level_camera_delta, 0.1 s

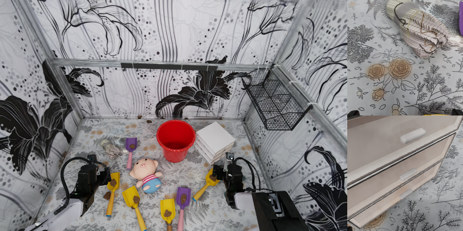R 294 822 425, 10 48 87, 100 -4 -9, 93. L -335 806 376, -12 62 78, 98 -3 18, 78. Camera 893, 2 73 69, 100 -3 0

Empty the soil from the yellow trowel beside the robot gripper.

L511497457477498499493
